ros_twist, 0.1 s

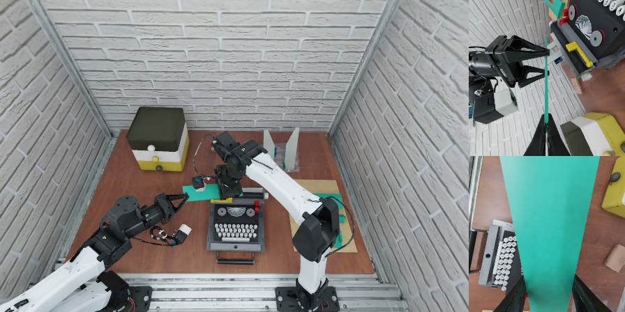R 290 -20 206, 8 33 -94, 96 24 17, 52. L 243 94 236, 64 -74 -21, 9 34 -94, 4. Camera -124 -56 905, 63 -1 -78, 0 -100 1

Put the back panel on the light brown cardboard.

right_twist: {linear: {x: 0.000, y: 0.000, z: 0.000}, angular: {x: -0.02, y: 0.01, z: -0.03}}
right_gripper: {position: 0.042}
left_twist: {linear: {x: -0.001, y: -0.002, z: 0.004}, angular: {x: -0.03, y: -0.01, z: -0.01}}
left_gripper: {position: 0.023}
